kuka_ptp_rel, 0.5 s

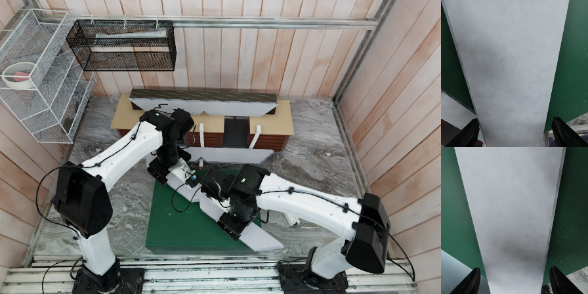R joints 62 87 74 -77 1 11, 125 -77 149, 0 0 -100, 76 -65 0, 74. L joints -31 107 94 -80 0 99, 289 126 141, -3 2 -100, -76 65 4, 74. Camera -123 -11 898, 56 -2 -83, -2 -100 1

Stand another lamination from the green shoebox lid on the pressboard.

R: PTP_REL {A1 -0.01, A2 0.00, A3 -0.34, A4 0.39, A5 0.00, A6 -0.01}
R: GRIP(73.6)
L: PTP_REL {A1 0.01, A2 -0.31, A3 -0.76, A4 0.67, A5 0.00, A6 0.04}
L: GRIP(73.2)
